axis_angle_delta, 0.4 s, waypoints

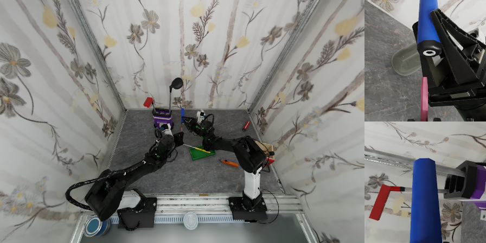R 453 51 226, 68 73 4, 19 -12 -97, 24. L 343 68 214, 83 -49 -28, -14 -67 73, 14. Camera -112 73 897, 63 -2 -78, -1 -100 1

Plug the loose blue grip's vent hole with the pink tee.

right position: -0.3 0.8 1.9; rotation: 0.64 -0.66 0.39 4.2; gripper: 0.0
left position: 0.1 -0.3 0.9; rotation: -0.55 -0.79 -0.28 1.9; gripper: 0.0
